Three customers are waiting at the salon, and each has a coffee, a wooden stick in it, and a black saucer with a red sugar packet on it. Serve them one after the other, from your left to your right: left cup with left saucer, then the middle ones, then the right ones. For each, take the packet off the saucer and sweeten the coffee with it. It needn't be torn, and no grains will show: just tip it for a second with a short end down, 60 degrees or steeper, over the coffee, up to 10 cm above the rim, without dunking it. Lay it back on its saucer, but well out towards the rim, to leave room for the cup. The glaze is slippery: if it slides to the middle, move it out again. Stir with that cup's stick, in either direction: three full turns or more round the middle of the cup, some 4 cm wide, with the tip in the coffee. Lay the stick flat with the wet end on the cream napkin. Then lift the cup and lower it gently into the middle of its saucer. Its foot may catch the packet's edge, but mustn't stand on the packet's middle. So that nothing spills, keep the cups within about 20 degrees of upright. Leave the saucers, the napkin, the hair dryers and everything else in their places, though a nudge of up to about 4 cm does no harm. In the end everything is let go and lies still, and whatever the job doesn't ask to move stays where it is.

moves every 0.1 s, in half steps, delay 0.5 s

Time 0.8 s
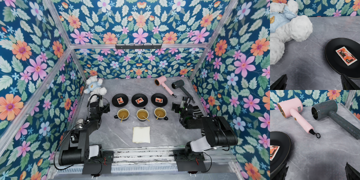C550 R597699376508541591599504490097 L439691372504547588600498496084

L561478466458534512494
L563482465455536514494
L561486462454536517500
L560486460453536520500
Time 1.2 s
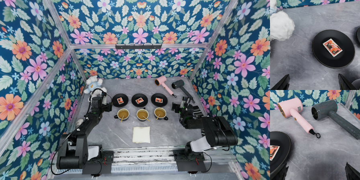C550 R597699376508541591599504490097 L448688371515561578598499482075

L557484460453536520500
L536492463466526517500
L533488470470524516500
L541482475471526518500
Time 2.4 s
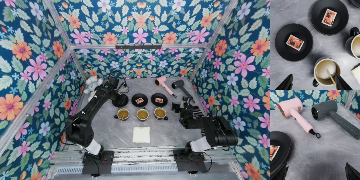C550 R597699376508541591599504490097 L476673368526590535581499441066

L500496500
hold
hold
hold
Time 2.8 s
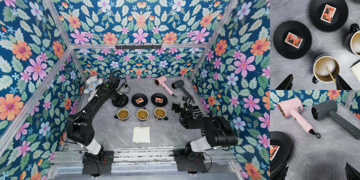C550 R597699376508541591599504490097 L476674367524592532580499441066

hold
hold
hold
L494508509497486502500
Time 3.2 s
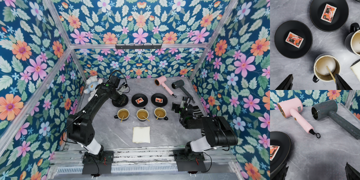C550 R597699376508541591599504490097 L476673367524592531580500440066

L486516516493470504500
L484528524488456507500
L483538529484448508500
L482542532481444507500
L481542533481440507500
L480542532480440506500
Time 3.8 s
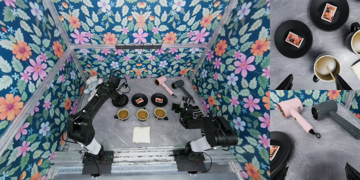C550 R597699376508541591599504490097 L476673367523592531581500441066

L480540529480438506500
L479542527477438505500
L477542524477438505500
L476544522476438503500
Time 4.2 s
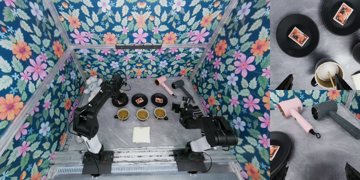C550 R597699376508541591599504490097 L474679373513595527592499460066

L473544521473438503500
L471544521473436503500
L469544519472436501500
L475534501478452502500
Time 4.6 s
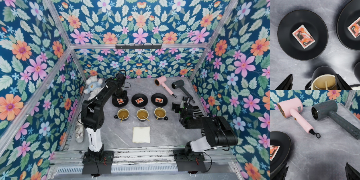C550 R597699376508541591599504490097 L474686380504598519599499488066

L480528498481460500500
L483522496483466499500
L486522504485468498500
L484526505485472498500
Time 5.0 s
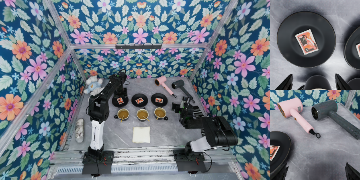C550 R597699376508541591599504490097 L473692387500599511599499512066

L485524495486478500500
L486520492487482499500
L489516493490484499500
L488516500490484499500
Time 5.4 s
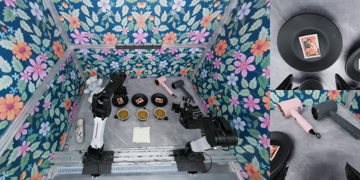C550 R597699376508541591599504490097 L471695390499600505596499529066

L488520503490484499500
L486522500490486499500
L485518491488488500500
L487512487490490499500
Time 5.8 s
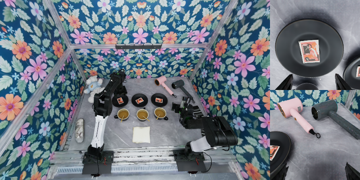C550 R597699376508541591599504490097 L470698392500600503593499536066

L490508487491492501500
L490510487491492501500
L490510487491492501500
L491510489493494500500
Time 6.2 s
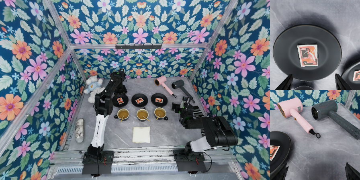C550 R597699376508541591599504490097 L470699395500600503592499540066

L493508493496496500500
L497504495
L500504496
L501504494
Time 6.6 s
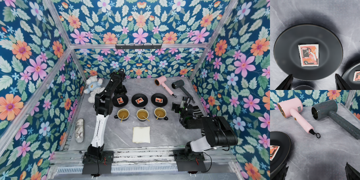C550 R597699376508541591599504490097 L470699394500600501591499541066

L500504496
L501504497
hold
hold
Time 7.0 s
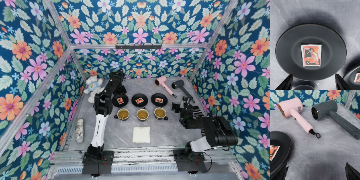C550 R597699376508541591599504490097 L469700394500600500590500544066

hold
L502514511506500499500
L501530521512500497500
L499542513511500498500
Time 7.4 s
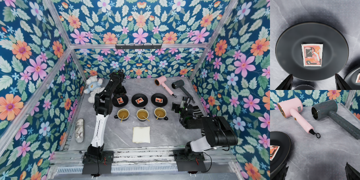C550 R597699376508541591599504490097 L469701393500600498590501544066

L500528514512500497500
L500506519515500498500
L499492522517498497500
L499482522517498497500
L499488517512498497500
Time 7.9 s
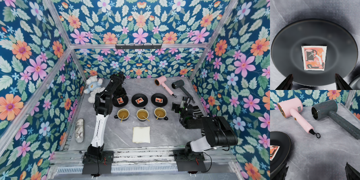C550 R597699376508541591599504490097 L468707391499600494590503544066

L499494517511498498500
L498500515511498498500
L498500515511498498500
L497506514509498499500
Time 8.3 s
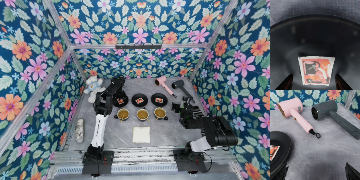C550 R597699376508541591599504490097 L468714390499600494590503543066

L497510511506498499500
L496514509
L496514509
L496512509
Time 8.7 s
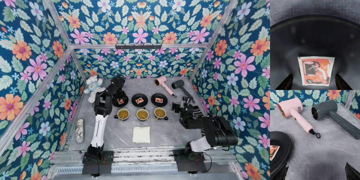C550 R597699376508541591599504490097 L468714390500600495590502544066

L496512509
L496512509
L496512509
L496512509
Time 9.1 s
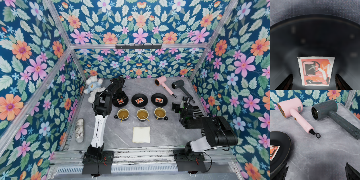C550 R597699376508541591599504490097 L468714390501600496590501544066

L496512509
L496512509
L496512509504500502495
L496512509504500502495
L495512510504500502492
L495512508504500502492
L495512508503500501492
L497512507501500502492
L497512507501500502492
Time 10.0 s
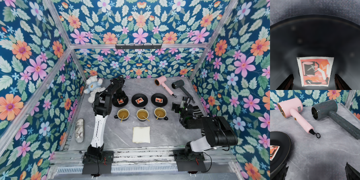C550 R597699376508541591599504490097 L468714390501600497590500544063

L497512507501500502492
L499512506500500500492
L499512506500500500492
L499512506500500500495
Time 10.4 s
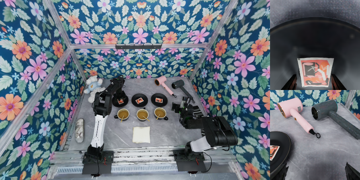C550 R597699376508541591599504490097 L468714391501600498590501544053

L500512504500500500495
L500512504500500500506
L499512506
L500512504
